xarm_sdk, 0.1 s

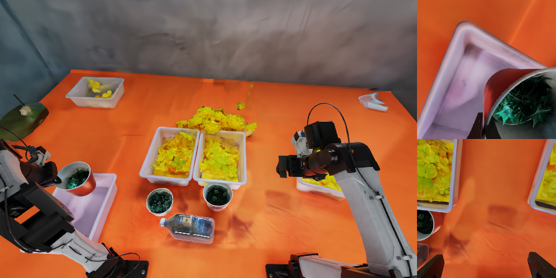R 268 -277 285, 42 6 -91, 2 -100 -6, 92. L 251 561 191, 30 -6 -95, 42 -89 19, 6. Camera -88 15 834, 66 -1 -75, 2 -100 3
right.set_servo_cartesian([268.3, -276.8, 285.2, -176.3, -24.7, -0.4])
right.set_gripper_position(844)
left.set_servo_cartesian([250.5, 561.1, 190.8, 168.8, -13.7, 27.8])
left.set_gripper_position(54)

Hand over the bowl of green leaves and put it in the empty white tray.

right.set_servo_cartesian([265.4, -303.5, 277.3, -178.5, -24.8, 0.9])
right.set_gripper_position(850)
left.set_servo_cartesian([244.9, 566.5, 146.1, 167.7, -12.6, 27.1])
left.set_gripper_position(42)
